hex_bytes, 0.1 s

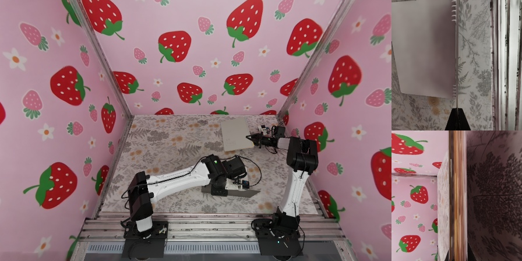R 338 836 621, -86 27 44, 29 96 -1, 9. L 108 715 254, 19 98 10, -12 13 -98, 3. Camera 887, -1 77 63, 100 1 0

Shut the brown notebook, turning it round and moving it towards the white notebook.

800800800800800800FFF8107B98057BB7FE72BFFF
